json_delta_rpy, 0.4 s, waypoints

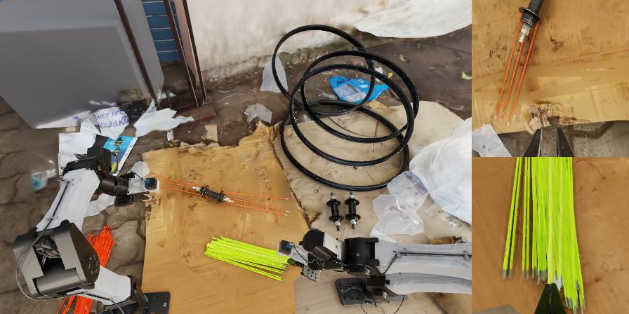R 89 -128 35, 19 55 -81, 95 -32 1, 2. L 306 343 145, 23 -42 -88, -97 0 -25, 16. Camera -125 37 838, 64 -1 -77, -6 -100 -3

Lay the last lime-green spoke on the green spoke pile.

{"right": {"position": {"x": -1.3, "y": 2.0, "z": 2.3}, "rotation": {"roll": 1.1, "pitch": 0.1, "yaw": 0.5}, "grip": 0.17}, "left": {"position": {"x": -0.1, "y": 0.1, "z": 0.1}, "rotation": {"roll": 0.0, "pitch": -0.1, "yaw": 0.0}}}
